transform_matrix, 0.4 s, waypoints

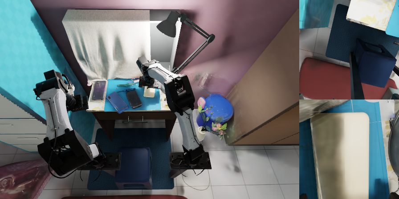R 440 -34 49, 26 -7 -96, -14 -99 4, 87. L 207 329 178, 18 5 -98, 26 -96 -1, 94. Camera -151 -13 856, 52 -1 -85, -1 -100 1
right matrix: 0.957 -0.136 0.256 0.440 -0.122 -0.990 -0.071 -0.034 0.263 0.037 -0.964 0.049; gripper: 0.087
left matrix: 0.949 0.262 0.176 0.207 0.257 -0.965 0.054 0.329 0.184 -0.006 -0.983 0.178; gripper: 0.094

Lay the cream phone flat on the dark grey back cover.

right matrix: 0.951 -0.112 0.289 0.458 -0.102 -0.994 -0.050 -0.030 0.293 0.018 -0.956 0.032
left matrix: 0.949 0.264 0.175 0.208 0.258 -0.965 0.054 0.329 0.183 -0.006 -0.983 0.178
